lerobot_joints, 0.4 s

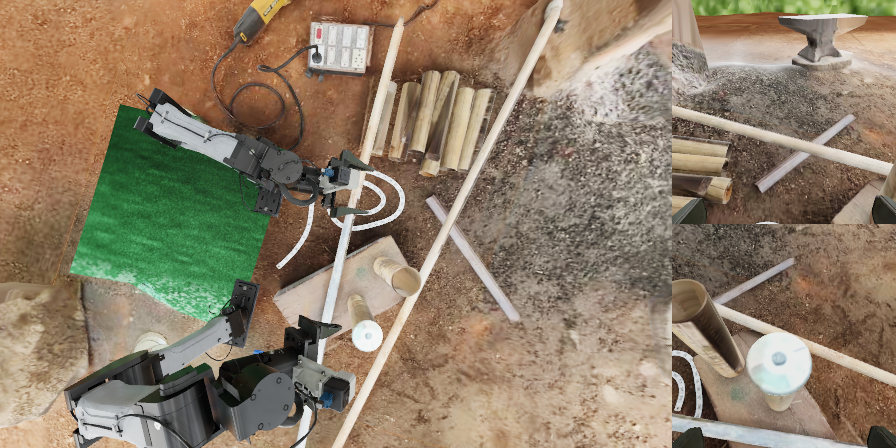R joints 29 72 98 -67 15 12, 292 -109 476, 77 13 -63, 17 -99 0, 87. L joints -11 36 37 -10 -16 -2, 286 211 405, 99 8 -14, 8 -100 -1, 92. Camera 244 98 957, -1 5 -100, 97 24 0
{"right_j1.pos": 29.0, "right_j2.pos": 71.7, "right_j3.pos": 97.6, "right_j4.pos": -66.7, "right_j5.pos": 15.1, "right_j6.pos": 12.3, "right_grip.pos": 95, "left_j1.pos": -11.3, "left_j2.pos": 36.0, "left_j3.pos": 37.3, "left_j4.pos": -10.1, "left_j5.pos": -15.8, "left_j6.pos": -2.2, "left_grip.pos": 100}

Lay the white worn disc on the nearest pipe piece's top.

{"done": true}
